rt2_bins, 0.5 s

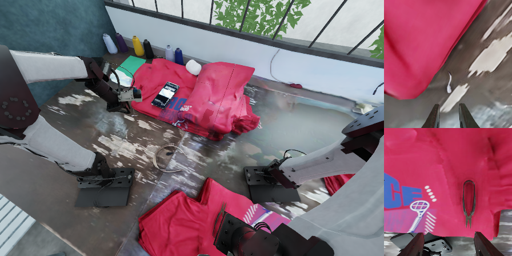R -163 -114 146, -3 -8 -100, 48 87 -8, 57. L 298 291 56, 8 -23 -97, -98 -20 -3, 23. Camera -85 0 563, 49 -2 -87, -2 -100 1

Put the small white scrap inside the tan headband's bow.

0 128 128 128 128 128 128 94 128 128 128 128 128 129 193
